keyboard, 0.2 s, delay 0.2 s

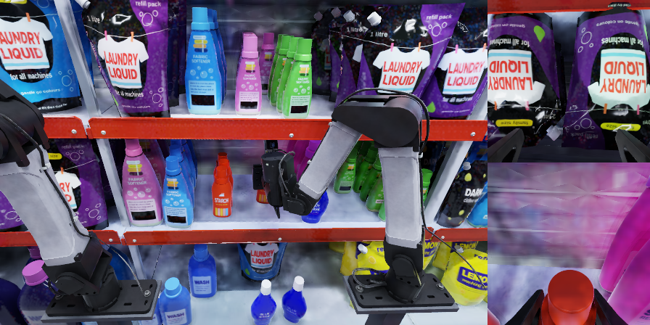R 76 397 676, -7 14 99, 100 -3 7, 48. L -562 294 418, -1 56 83, -100 0 -1, 92. Camera 519, 1 49 87, 100 -1 0

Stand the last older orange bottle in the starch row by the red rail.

R> a15 r4 s28 i1 x44
